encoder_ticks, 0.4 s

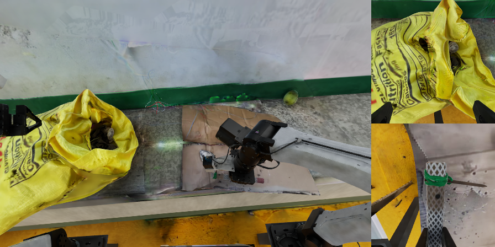R joints 43 91 61 -60 -7 -37, 181 -164 79, -8 9 -99, 98 -18 -9, 17. L joints 13 77 99 -84 7 10, 273 401 317, 48 -1 -88, 0 -100 1, 95. Camera 4 -2 692, 54 -2 -84, -6 -100 -2
2538,3078,2740,1364,1974,1631,17,2195,2919,3170,1087,2125,2167,95

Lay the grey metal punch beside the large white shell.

2538,3072,2749,1358,1978,1630,11,2195,2919,3170,1087,2125,2167,95
